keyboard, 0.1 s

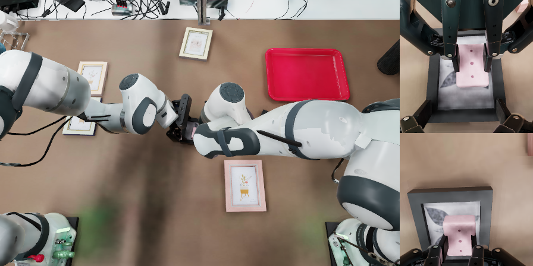R -23 938 369, -26 96 4, -17 0 -99, 35. L -77 953 392, 44 90 -8, -18 0 -98, 89. Camera 973, -2 93 37, 100 3 0

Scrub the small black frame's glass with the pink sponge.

R> d5 f1 s4 x35 L> f1
